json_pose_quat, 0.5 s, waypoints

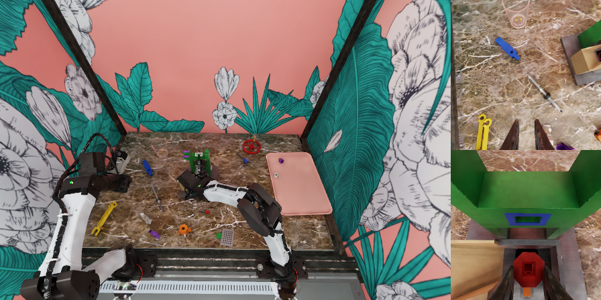R 361 49 79, 72 5 -69, 6 -100 -1, 30. L 269 324 222, 56 -9 -82, -18 -98 -1, 18. Camera -122 -60 910, 63 -1 -78, 1 -100 2
{"right": {"position": [0.361, 0.049, 0.079], "rotation": [0.015, -0.919, -0.024, -0.394], "gripper": 0.030}, "left": {"position": [0.269, 0.324, 0.222], "rotation": [0.023, 0.950, -0.085, 0.299], "gripper": 0.018}}

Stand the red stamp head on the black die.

{"right": {"position": [0.361, 0.049, 0.070], "rotation": [0.009, -0.921, -0.027, -0.389], "gripper": 0.000}, "left": {"rotation": [0.023, 0.950, -0.085, 0.298]}}
